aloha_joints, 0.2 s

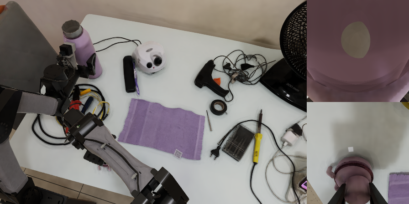R joints 64 140 129 -77 1 -21, 206 123 46, 0 1 -100, 100 -8 0, 35. L joints 2 115 49 64 -1 -1, 529 332 139, 100 5 -5, 5 -100 0, 89. Camera 83 -87 772, 45 13 -89, 28 -96 0
[0.029, 2.010, 0.863, 1.114, -0.020, -0.020, 0.96, 1.125, 2.445, 2.249, -1.350, 0.009, -0.371, 0.38]

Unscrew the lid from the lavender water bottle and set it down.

[0.029, 2.010, 0.863, 1.106, -0.020, -0.020, 1.00, 1.125, 2.445, 2.249, -1.349, 0.009, -0.371, 0.61]
